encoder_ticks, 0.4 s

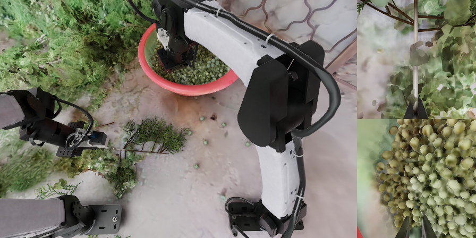R joints 30 131 120 -64 1 3, 442 2 108, 24 12 -96, 45 -89 0, 13. L joints 20 93 44 -53 22 118, 202 254 24, -6 -42 -91, -99 11 2, 3. Camera 57 -3 571, 40 -2 -92, -2 -100 2
2388,3539,3408,1325,2063,2083,13,2270,3105,2545,1442,2304,3390,3

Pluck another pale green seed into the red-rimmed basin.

2387,3541,3406,1325,2063,2083,13,2270,3105,2545,1442,2304,3390,0
